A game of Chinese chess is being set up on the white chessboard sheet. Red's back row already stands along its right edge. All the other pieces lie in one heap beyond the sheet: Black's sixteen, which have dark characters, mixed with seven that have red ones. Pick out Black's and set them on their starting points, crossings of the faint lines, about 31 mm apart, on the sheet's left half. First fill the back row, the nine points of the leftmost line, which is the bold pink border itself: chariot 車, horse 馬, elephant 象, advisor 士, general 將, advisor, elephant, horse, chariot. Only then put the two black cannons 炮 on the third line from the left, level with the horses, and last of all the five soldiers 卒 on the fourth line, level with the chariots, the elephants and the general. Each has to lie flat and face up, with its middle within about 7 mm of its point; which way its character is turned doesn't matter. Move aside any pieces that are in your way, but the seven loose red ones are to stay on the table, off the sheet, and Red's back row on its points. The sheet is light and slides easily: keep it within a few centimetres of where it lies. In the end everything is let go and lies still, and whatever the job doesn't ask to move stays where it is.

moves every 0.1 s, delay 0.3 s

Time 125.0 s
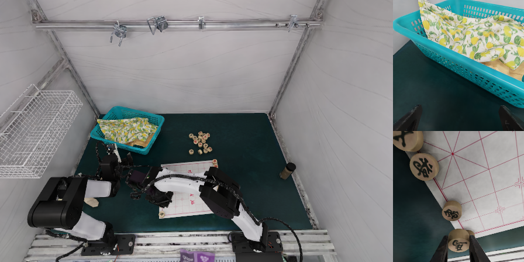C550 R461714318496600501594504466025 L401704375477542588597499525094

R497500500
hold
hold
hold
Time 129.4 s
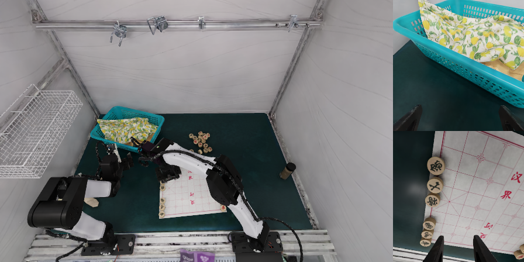C550 R471703340502600502592497538035 L401704375477542588597499525094

R520498525499468494500
R520498525498468493500
R519499525498468493500
R519499526498468494500
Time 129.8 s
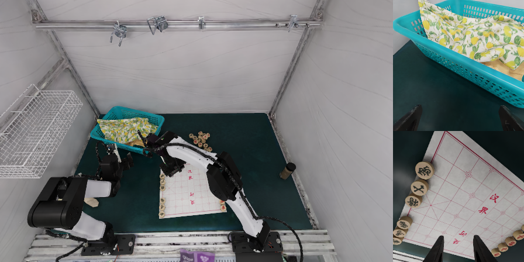C550 R477702349507600504576492565035 L401704375477542588597499525094

R521500525498468493500
R521499525498469494500
R519499525499469494500
R519500525498469494500
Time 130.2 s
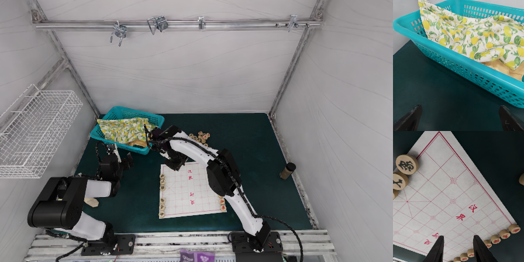C550 R482702358512599506554488584035 L401704375477542588597499525094

R518501526498468494500
R518502526498468494500
R519502526499468494500
R518502527499468494500
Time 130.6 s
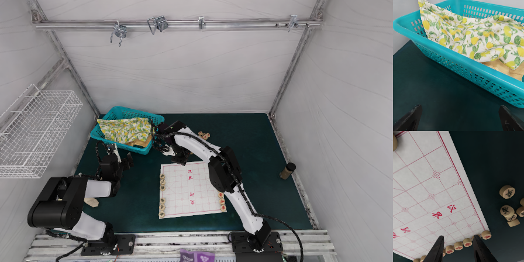C550 R487702365514598510531486594035 L401704375477542588597499525094

R516503529500469495500
R516504529499469495500
R515505530500469495500
R515505530500468495500
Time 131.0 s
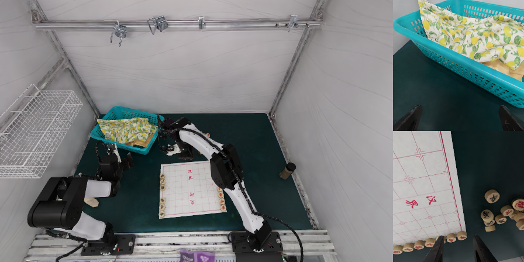C550 R493703372517598513503486599035 L401704375477542588597499525094

R514506530500468495500
R515508529500469495500
R511508520499477496500
R510510517499480496500
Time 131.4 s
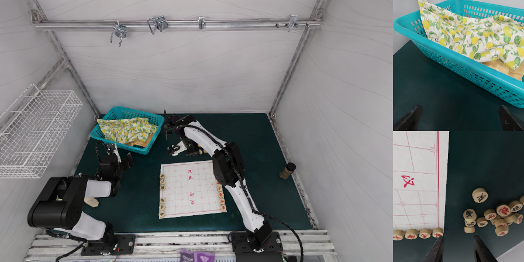C550 R499704381518597519471487595035 L401704375477542588597499525094

R508510515499483497500
R509511515499485497500
R510511514499488498500
R508512510498492498500
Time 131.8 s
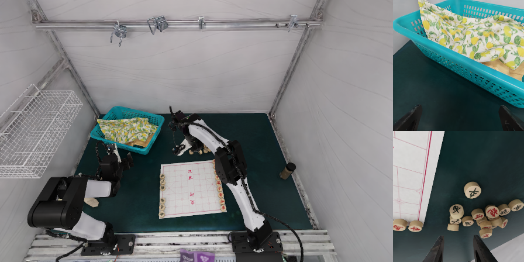C550 R502705386517596522454488588035 L401704375477542588597499525094

R506513505498494498500
R504513503498496499500
R503513502498497499500
R504512503498498499500
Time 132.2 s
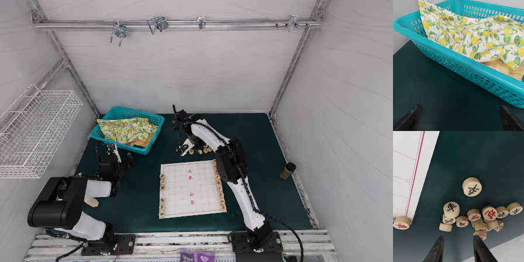C550 R504708389517596523445489583035 L401704375477542588597499525094

R504511502
R504508502
R504505502
R504504502
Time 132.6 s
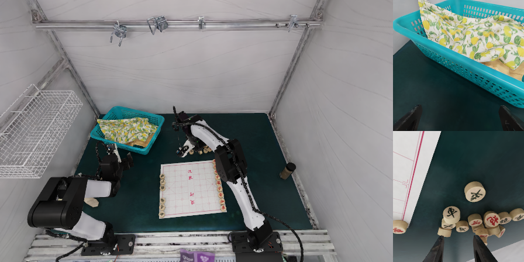C550 R504711390517596522443491582035 L401704375477542588597499525094

R504504501
R504504501
R504504501
R502504500
R500503499
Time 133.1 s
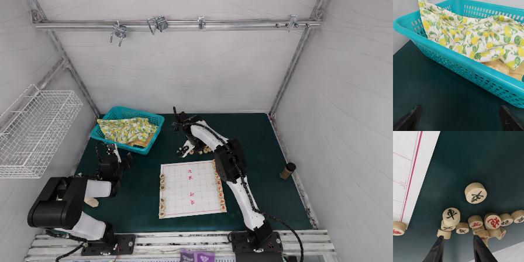C550 R504711390517596522443491582035 L401704375477542588597499525094

R499501499
hold
hold
hold
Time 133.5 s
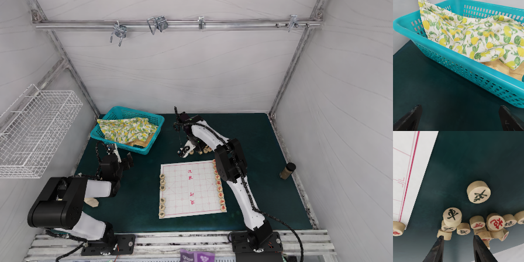C550 R505712390518596522443492582035 L401704375477542588597499525094

R500510498497500499500
R501519497495500498500
R501523496495500497500
R501519496496500498500
R500508498498500499500
R500504498
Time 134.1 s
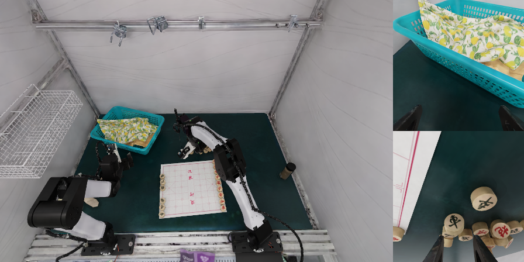C550 R506718389520596518443497582035 L401704375477542588597499525094

R500502499
R500502499
hold
hold
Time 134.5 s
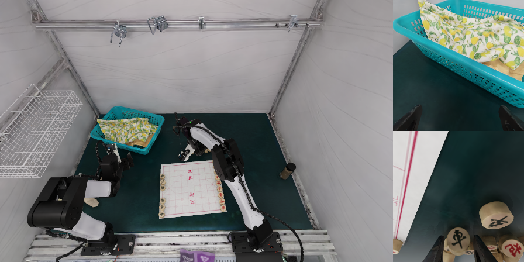C550 R506720389521596516443499582035 L401704375477542588597499525094

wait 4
R499500499499500500485
R500500499499500500485
R499500499499500500492
R500500499499500500495
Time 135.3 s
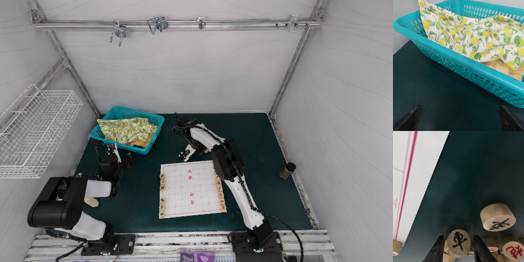C550 R506721389521596516443499582031 L401704375477542588597499525094

R500500499499500500495
R500500499499500500495
R499490502502500501505
R498480504504500502500
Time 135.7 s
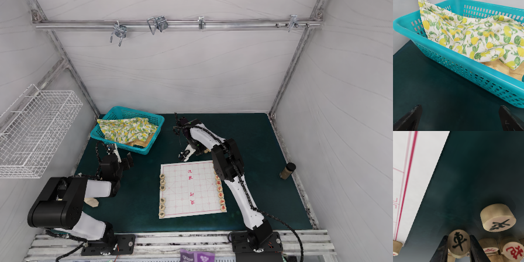C550 R506721389521596516443499582025 L401704375477542588597499525094

R497465506507500504500
R495450508510500506500
R491444506509500508500
R487441505508500509500
R478451499502500514500
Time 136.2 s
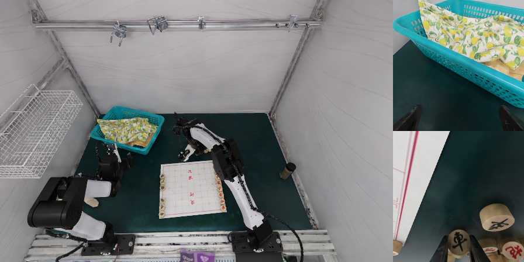C550 R506720389521597516443499582025 L401704375477542588597499525094

R474463491495500518500
R471474485490500521500
R468483481486500522500
R467493479484499522500
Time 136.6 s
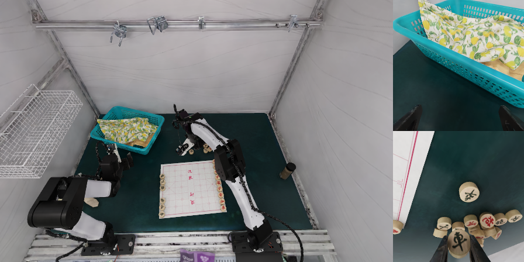C550 R501707391510598520443489581025 L401704375477542588597499525094

R467499479482500522500
R468501478481500523500
R467497480482500524500
R466495481482500525500
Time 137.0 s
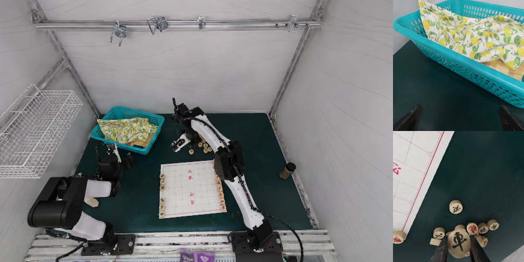C550 R492703387491599510443487581025 L401704375477542588597499525094

R464494482483500525500
R463494482483500526500
R464495481482500526500
R463495482482501526500
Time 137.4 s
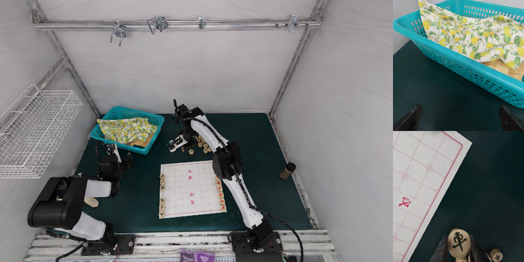C550 R483704382471595493444489582025 L401704375477542588597499525094

R462497484482501526500
R462499485482501527500
R462499486483500527500
R461499485483500528500
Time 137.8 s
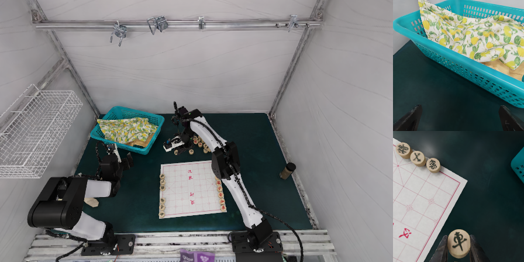C550 R474704377452585478445490583025 L401704375477542588597499525094

R461498486484500528500
R470495490488500522500
R472495491490500519500
R474494492492500517500
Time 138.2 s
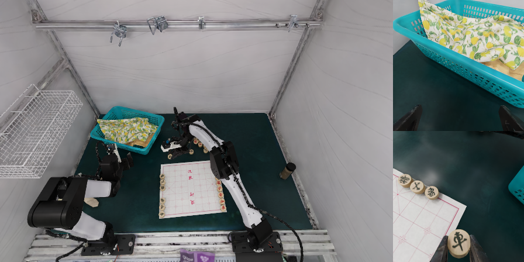C550 R465708373436568465447493585025 L401704375477542588597499525094

R477496491492500516500
R480497492493500514500
R484497494494500511500
R488497496496500508500
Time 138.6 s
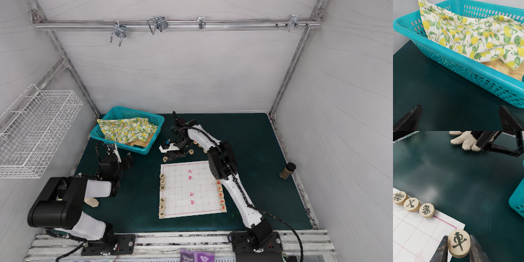C550 R459710370427555460448493585025 L401704375477542588597499525094

R491499496496500506500
R493502495496500505500
R493503495495500504500
R493502495495500504500
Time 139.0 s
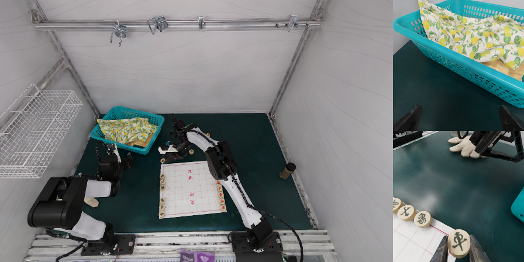C550 R456711369424549459449493586025 L401704375477542588597499525094

R493499495496500504500
R493494496497500504500
R494492496497499505500
R494491496497499504500
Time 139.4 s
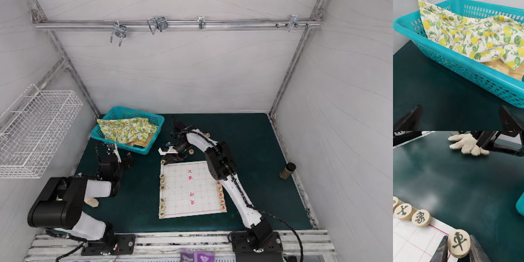C550 R456714369424549458449495586025 L401704375477542588597499525094

R494491496497499504500
R495492497498500504500
R497494497498500503500
R498496499
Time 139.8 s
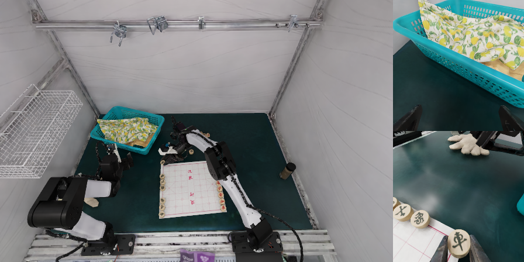C550 R455714369423547457449495586025 L401704375477542588597499525094

R499495501
R500495501
R500496502
R500497501
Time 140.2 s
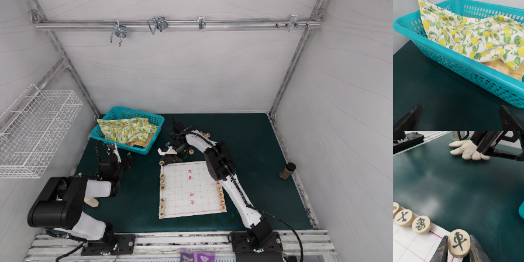C550 R455714367422544456449496586025 L401704375477542588597499525094

R500497501
R500497501
R501496501
R500496501
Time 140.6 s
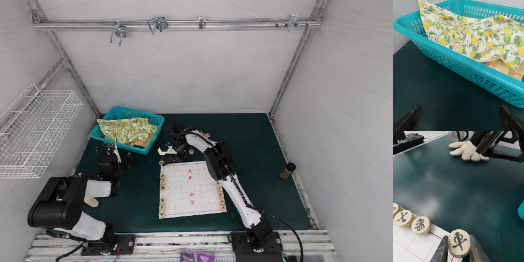C550 R455714368422544456449496586025 L401704375477542588597499525094

R500496501
R502501501500500499500
R503505502
R504510501498500498500
R503515500497500497500
R503517499497500497500
R503520498497500497500
R504522497496500497500
R503522497497500497500
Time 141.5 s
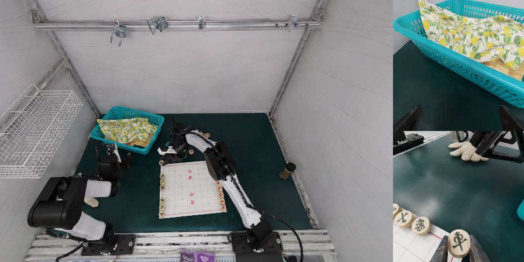C550 R454713368422544456449496586025 L401704375477542588597499525094

R504522497497500497500
R503521497497500497500
R503519499497500497500
R502519499497500498500
R502517499498500498516
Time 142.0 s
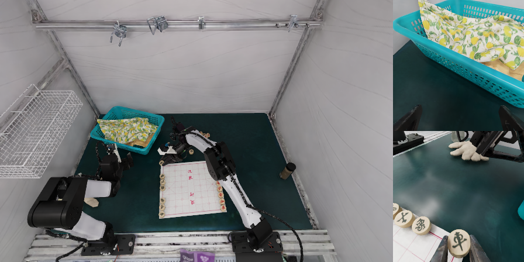C550 R455714368422544456449496586025 L401704375477542588597499525094

R502512499498500498516
R501505500500500499511
hold
hold
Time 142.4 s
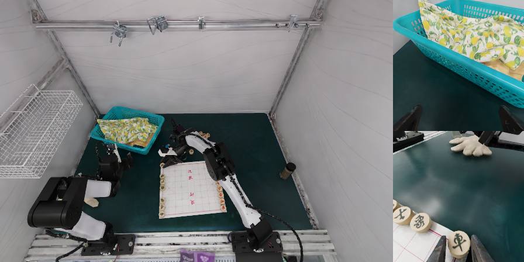C550 R455717367423544455449499586035 L401704375477542588597499525094

hold
R500490502502500501500
R498480504504500502500
R498465506506501503494
R498451507507503504494
R502447509504510503500
R506447512501517502500
